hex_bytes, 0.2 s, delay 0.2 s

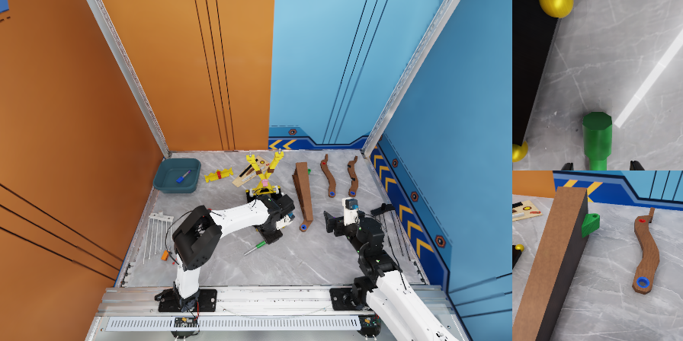R 305 734 404, -17 34 92, 98 -1 18, 94. L 39 827 342, 4 100 2, 50 0 -86, 34. Camera 876, -1 76 64, 100 1 0

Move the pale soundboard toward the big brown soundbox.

80080080080080080000C7FF8017F2800800800A30
